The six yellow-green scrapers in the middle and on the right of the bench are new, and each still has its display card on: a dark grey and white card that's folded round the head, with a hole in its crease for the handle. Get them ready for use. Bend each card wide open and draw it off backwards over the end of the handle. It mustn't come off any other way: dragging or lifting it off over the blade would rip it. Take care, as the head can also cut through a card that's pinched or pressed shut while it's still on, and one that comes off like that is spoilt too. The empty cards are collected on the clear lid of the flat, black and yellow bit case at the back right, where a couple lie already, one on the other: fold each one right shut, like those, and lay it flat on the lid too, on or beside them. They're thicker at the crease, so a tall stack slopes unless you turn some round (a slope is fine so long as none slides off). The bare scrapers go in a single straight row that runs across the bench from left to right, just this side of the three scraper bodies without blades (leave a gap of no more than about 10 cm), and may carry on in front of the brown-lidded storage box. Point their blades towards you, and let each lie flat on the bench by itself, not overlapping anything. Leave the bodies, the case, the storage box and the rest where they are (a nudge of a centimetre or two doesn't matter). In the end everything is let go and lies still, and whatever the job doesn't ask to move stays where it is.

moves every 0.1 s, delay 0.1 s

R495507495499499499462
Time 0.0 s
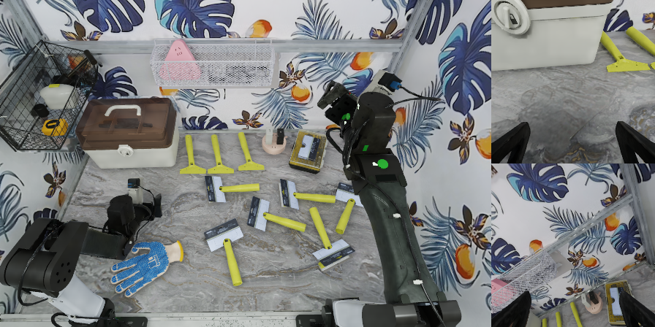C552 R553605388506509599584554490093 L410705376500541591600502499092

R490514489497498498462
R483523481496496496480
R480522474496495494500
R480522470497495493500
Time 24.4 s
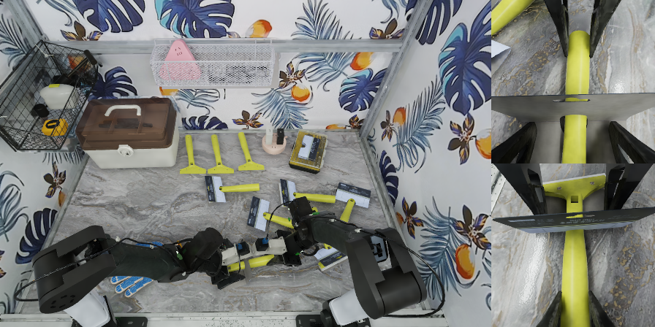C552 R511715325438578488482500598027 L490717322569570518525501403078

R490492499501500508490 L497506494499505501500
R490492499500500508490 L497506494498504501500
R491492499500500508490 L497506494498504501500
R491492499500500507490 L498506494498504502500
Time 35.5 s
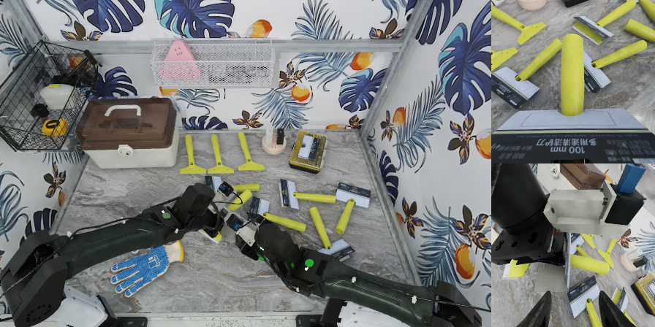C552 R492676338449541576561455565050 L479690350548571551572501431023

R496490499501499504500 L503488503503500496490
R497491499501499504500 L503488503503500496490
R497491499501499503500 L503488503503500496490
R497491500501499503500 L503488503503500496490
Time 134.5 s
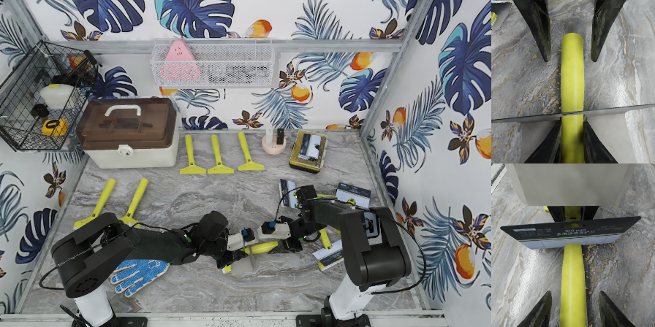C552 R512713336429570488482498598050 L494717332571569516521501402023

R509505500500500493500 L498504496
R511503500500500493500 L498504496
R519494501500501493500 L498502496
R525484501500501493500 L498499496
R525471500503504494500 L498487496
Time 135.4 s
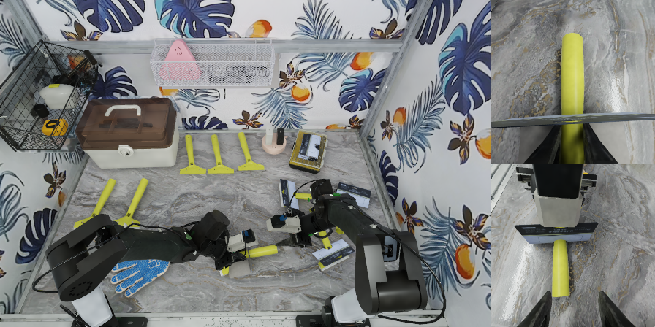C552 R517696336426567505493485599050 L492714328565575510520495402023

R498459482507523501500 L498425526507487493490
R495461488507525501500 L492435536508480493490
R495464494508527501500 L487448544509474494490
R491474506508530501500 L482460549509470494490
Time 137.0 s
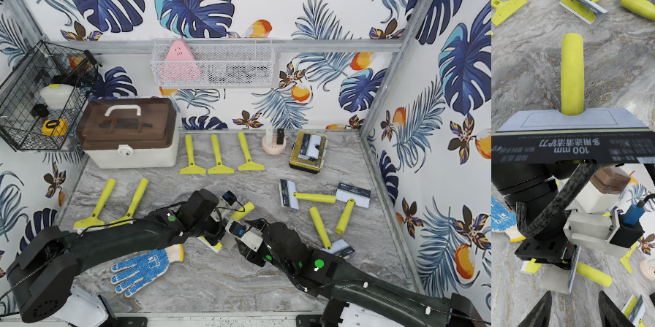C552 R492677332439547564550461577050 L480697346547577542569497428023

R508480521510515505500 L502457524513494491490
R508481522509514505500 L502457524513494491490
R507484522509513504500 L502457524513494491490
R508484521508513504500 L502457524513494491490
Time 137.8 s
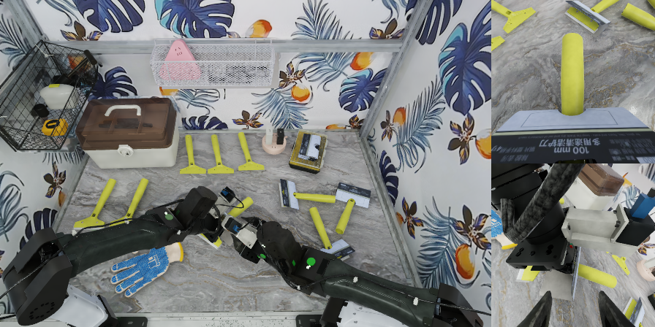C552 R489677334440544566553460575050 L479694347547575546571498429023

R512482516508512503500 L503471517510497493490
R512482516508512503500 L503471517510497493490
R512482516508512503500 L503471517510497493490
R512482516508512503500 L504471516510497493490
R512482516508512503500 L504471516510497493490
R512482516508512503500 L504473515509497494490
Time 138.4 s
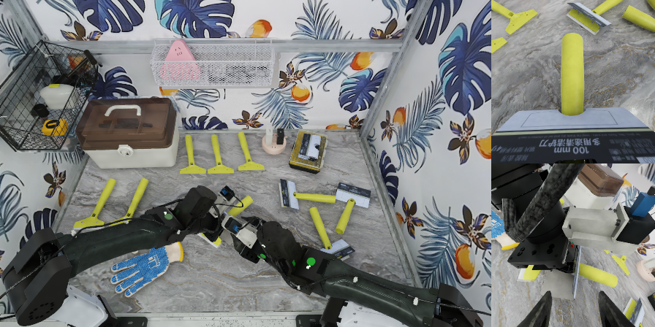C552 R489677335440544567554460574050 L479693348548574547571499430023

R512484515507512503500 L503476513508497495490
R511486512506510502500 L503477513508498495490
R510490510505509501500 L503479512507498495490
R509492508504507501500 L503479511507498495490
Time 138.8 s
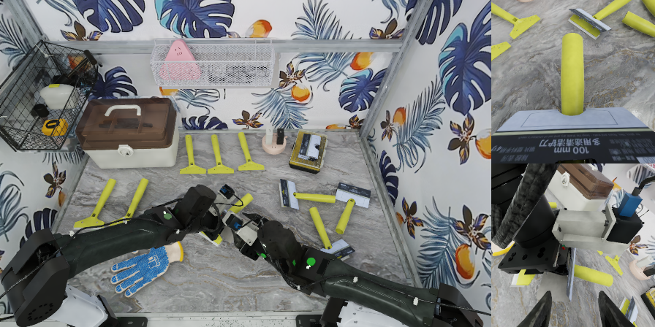C552 R490675336442540571557459571050 L479692349548573548571499430023

R509493507503507501500 L503479511507498495490
R508494506503506500500 L503479511507498495490
R509495506502506500500 L503479511507498495490
R509495506502506500500 L503479511507498495490
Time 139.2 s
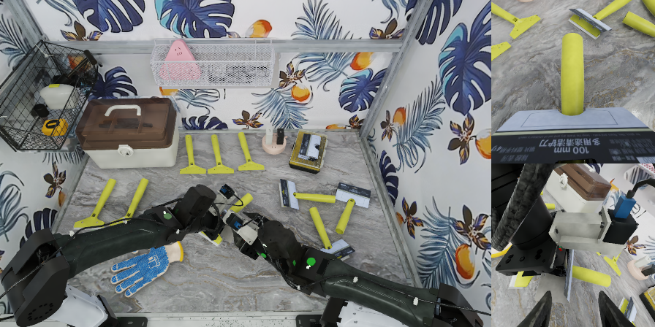C552 R490674337442539571558459570050 L479692349548573548572499430023

R508495506502506500500 L503481510506498496490
R508495505503506500500 L502486508505499497490
R508495505503506500500 L501493505503499498490
R508495505502506500500 L500499502
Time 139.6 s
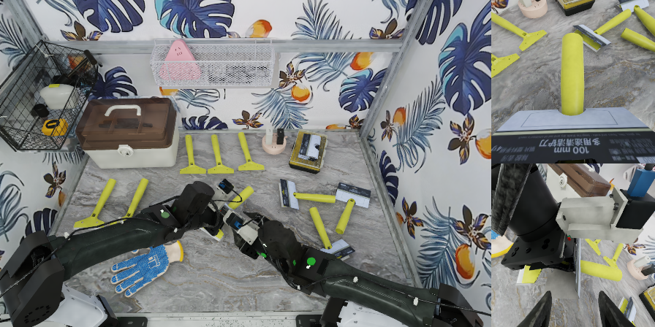C552 R490674337442539572559459570050 L480687351550569553573500431023

R509495506502506500500
R508495506502506500500
R508495505502506500500 L499502500
R508495505502506500500 L499502499
R509498507502506500500 L499502499
R511501508502506500500 L499503499
R509506513502505500500 L499503499
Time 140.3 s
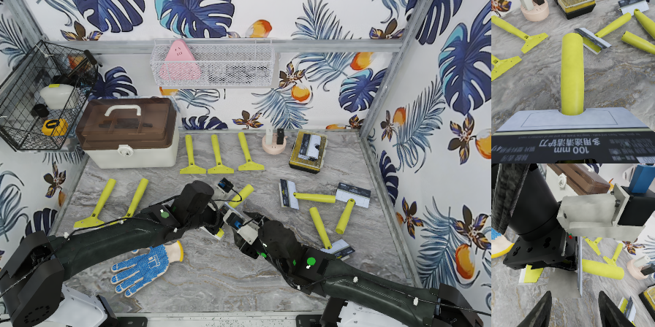C552 R490674338443539572560459569050 L480686352550568554573500431023

R507511516502505499500 L499503499
R504509513502504499500 L499503499
R499507512502502499500 L499503499
R498503512503502499500 L499503499
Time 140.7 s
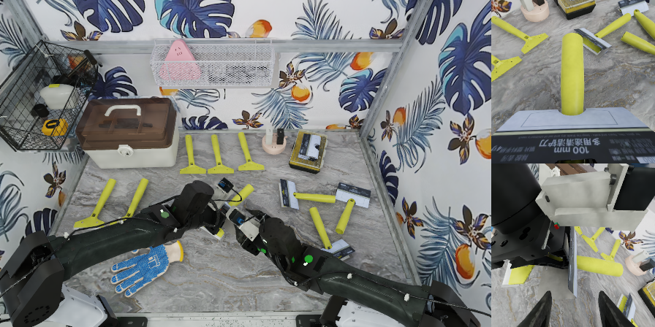C552 R491677341445539574562459567050 L480686352551567554573500431023

R497503513503502499500 L499503499
R497502512503502499500 L499503499
R498499511503502499500 L499503499
R498498511503503499500 L499503499
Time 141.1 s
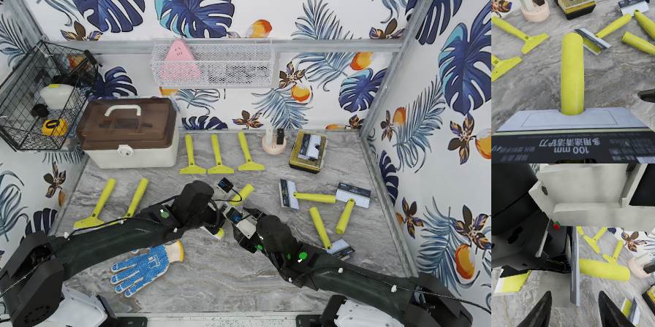C552 R489680343445539573561459568050 L480686352551567554573500432023

R498498511503503499500 L499503499
R498497511503503499500 L499503499
R499493510504503500500 L499503499
R500490509504503500500 L499502499
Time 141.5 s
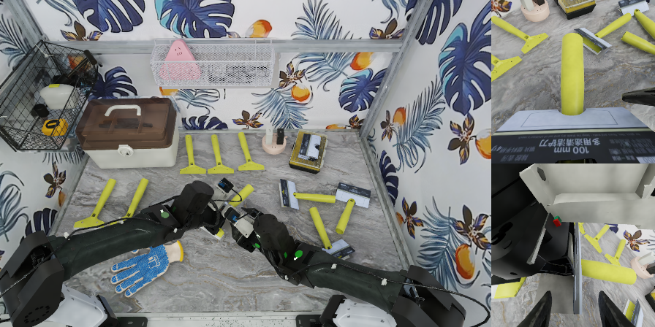C552 R488682345445541573561459568050 L480687352550568554573500432023

R501489507504503500500
R502490507504503500500
R502491507504503500500
R502491507503503500500
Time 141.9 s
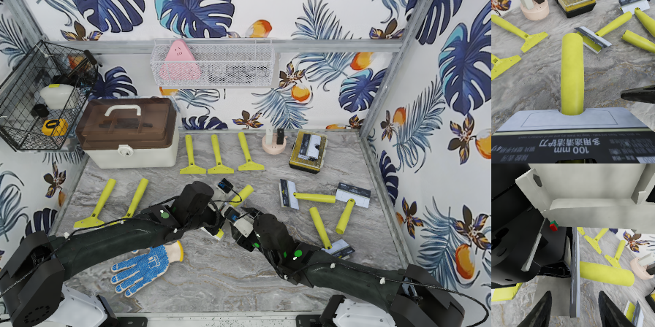C552 R488682345445540573561459568050 L480687352550568554573500432023

R502492506503503499500
R502493506503503499500
R502493506503503499500
R502493506503503499500
R502493506503503499500
R502493506503503499500
R502493506503503499500
R502493505503503499500
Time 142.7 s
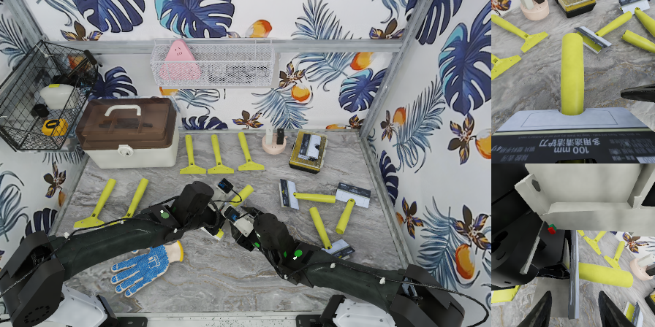C552 R488681345444539573561459568050 L480687352550568554573500432023

R502494505502503500500
R502496504
R502497503
R502497503
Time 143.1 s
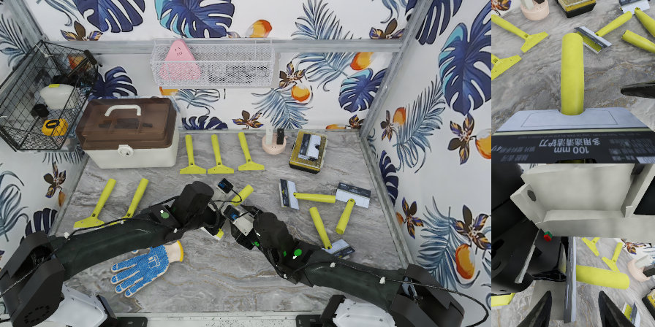C552 R488680346445538574561458567050 L480687352550568554573500432023

R502497502
R502498502
R502498502
R502498502
R502498502
R502498502
R502498502
R502499502
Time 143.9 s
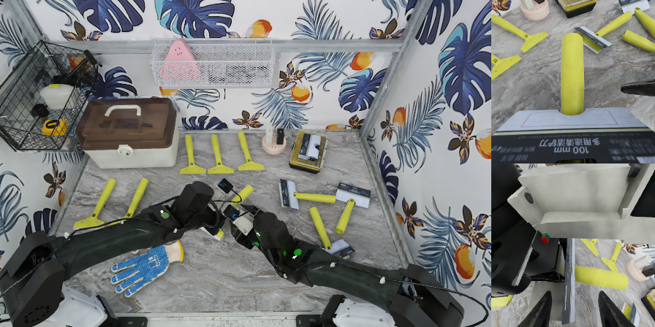C552 R488680346445538575562458566050 L480687352550568554573500432023

R502500501
hold
hold
hold
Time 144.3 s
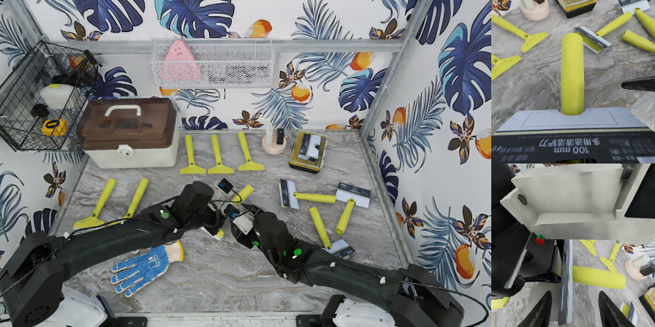C552 R488680347446537575562457566050 L480687352550568554573500432023

R500500500500500499460
R499500499500500499460
R499500499500500499470
R499501499500500499491
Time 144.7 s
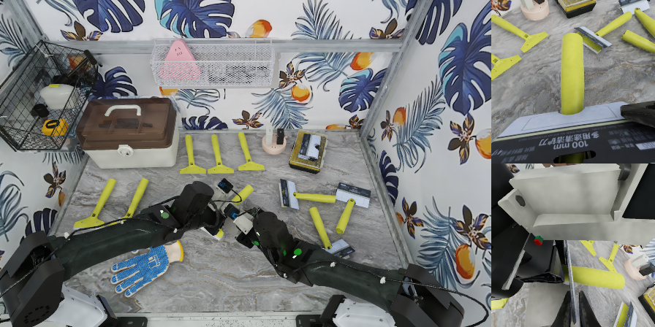C552 R488679347446537576563457565006 L480687352550568554573500432023

R499502499
R499502499
R499502499
R500501500
R505499504
R509497509
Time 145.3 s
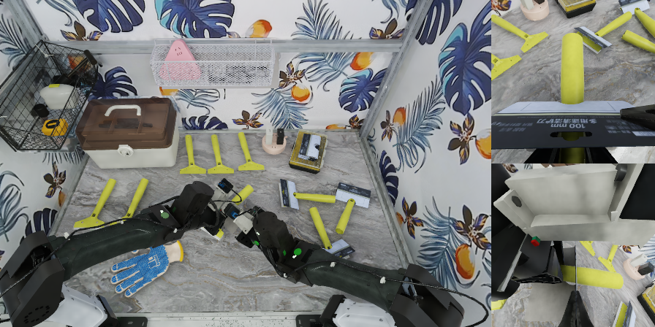C552 R489679347447537576563457565001 L480687352550568554573500432023

R514495514
R517495516
R520495518499497500500
R523495520
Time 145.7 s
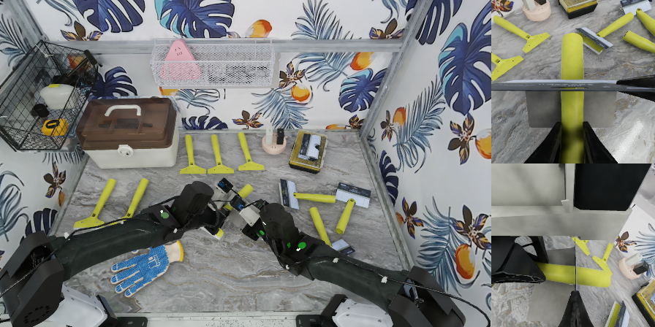C552 R493678353447537576563457564001 L480687352550567555574501432023

R526495523 L500502498
R524496521499497499500 L500502498
R522495521499496499500 L500502498
R521494523499495500500 L499502499
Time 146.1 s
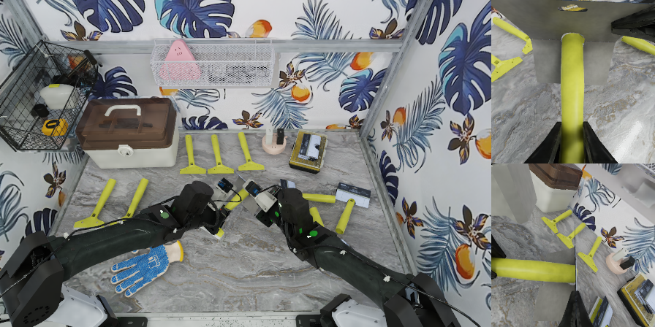C552 R503675362451537579567457561001 L480686352551567554573500432023

R511496514498494500500 L499503499
R511500515497498501500 L499502499
R512504517496503502500
R512505516496504503500
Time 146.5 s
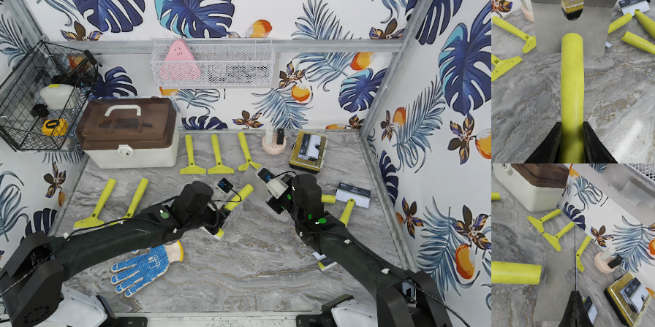C552 R511672371453536581568457559001 L480687352550567554573500432023

R518505522497509504500 L493504502499498501490
R520502526498514506500 L488507504499497501490
R517499524499513506500 L487506505500496501490
R519497525500515507500 L478509510500493500490
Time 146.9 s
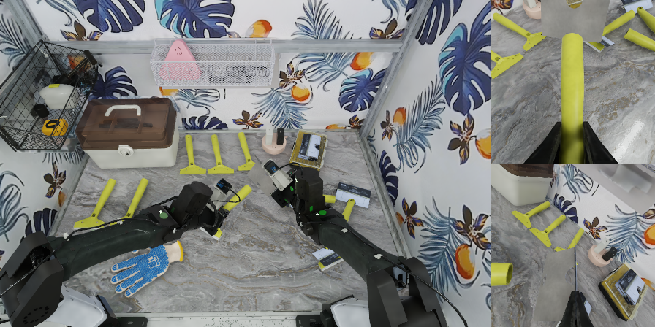C552 R516675378460538583574460554001 L478688352549568554574500433023

R521496525500515507500 L471510514501490499490
R522496528500517507500 L465512518501488499490
R523497528500517507500 L464511520502487498490
R523498527500518507500 L465509522503487498490
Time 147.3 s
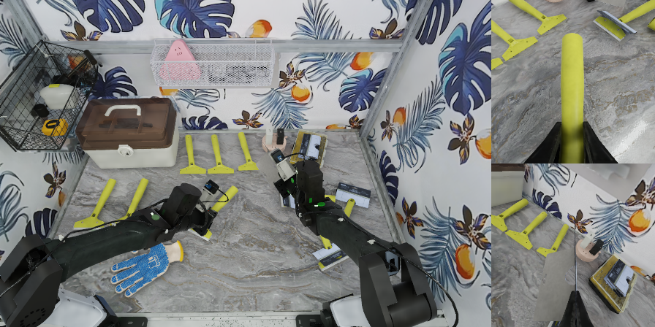C552 R522674386472537588583463542001 L468694354542571557580500440023

R525499527500518507500 L465508522504487497490
R518499520500514506500 L476503518504490497490
R519499520500514506500 L476503518504490497490
R519499521500514506500 L474504519504489497490
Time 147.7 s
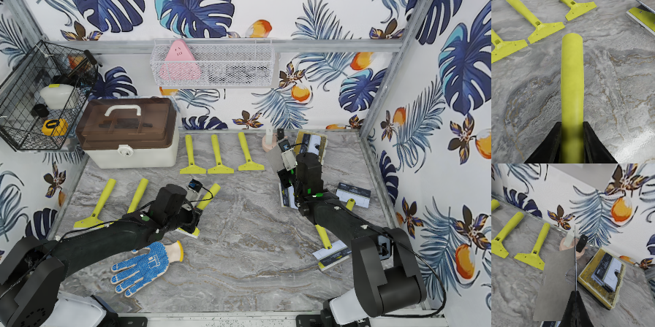C552 R528674394484537592590467529001 L457699358535571561586501450023

R523499525500516506500 L466507522504487498490
R518501519499513505500 L474505517503490498490
R519503518499513505500 L475505518503490498490
R520504519498514506500 L473508519503490498490
